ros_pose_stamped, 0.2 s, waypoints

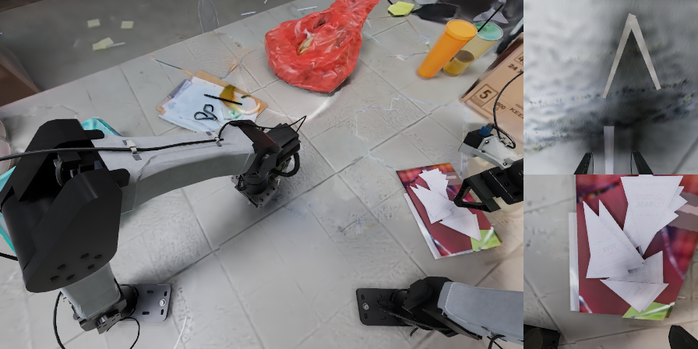R 218 -452 131, -1 0 -100, 32 -95 0, 92. L 248 25 17, -1 0 -100, -68 -73 0, 29. Camera 58 7 558, 43 0 -90, 2 -100 0
right_pose: {position: {x: 0.2180, y: -0.4519, z: 0.1307}, orientation: {x: -0.987, y: -0.160, z: 0.005, w: 0.001}}
right_gripper: {position: 0.0915}
left_pose: {position: {x: 0.2484, y: 0.0245, z: 0.0171}, orientation: {x: -0.930, y: 0.367, z: 0.006, w: 0.000}}
left_gripper: {position: 0.0292}

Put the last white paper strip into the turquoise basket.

right_pose: {position: {x: 0.2180, y: -0.4519, z: 0.1302}, orientation: {x: -0.987, y: -0.160, z: 0.003, w: 0.000}}
right_gripper: {position: 0.0922}
left_pose: {position: {x: 0.2483, y: 0.0256, z: 0.0110}, orientation: {x: -0.930, y: 0.367, z: 0.006, w: 0.000}}
left_gripper: {position: 0.0303}
